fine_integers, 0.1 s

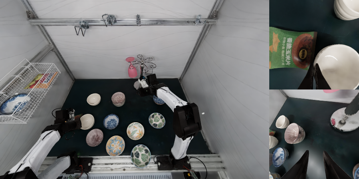R 451 -108 150, 43 52 -74, 48 -82 -30, 39. L 239 344 59, 48 4 -88, 28 -95 12, 6. Camera -62 -61 798, 64 -1 -76, -1 -100 0
45060,-10780,14976,-25137,-5269,-7865,3924,23871,34390,5927,29653,4775,7704,602

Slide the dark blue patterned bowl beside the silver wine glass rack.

42855,-18344,12748,-25656,-5188,-6804,3994,24328,34304,5922,29572,4747,7937,0
